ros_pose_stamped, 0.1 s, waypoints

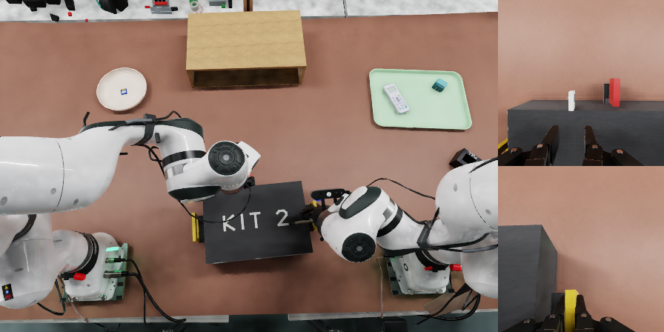R 130 -197 81, 43 4 -90, 9 -100 0, 12. L 180 68 163, 10 2 -99, 8 -100 -1, 31. Camera -57 17 1048, 33 0 -94, -2 -100 0
right_pose: {position: {x: 0.1296, y: -0.1974, z: 0.0806}, orientation: {x: -0.975, y: -0.042, z: -0.220, w: 0.009}}
right_gripper: {position: 0.0115}
left_pose: {position: {x: 0.1805, y: 0.0684, z: 0.1630}, orientation: {x: -0.998, y: -0.038, z: -0.053, w: 0.010}}
left_gripper: {position: 0.0306}

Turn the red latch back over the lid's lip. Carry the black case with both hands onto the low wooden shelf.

right_pose: {position: {x: 0.1298, y: -0.1973, z: 0.0806}, orientation: {x: -0.976, y: -0.047, z: -0.214, w: 0.013}}
right_gripper: {position: 0.0002}
left_pose: {position: {x: 0.1578, y: 0.0972, z: 0.1726}, orientation: {x: -0.994, y: -0.043, z: -0.100, w: 0.008}}
left_gripper: {position: 0.0301}
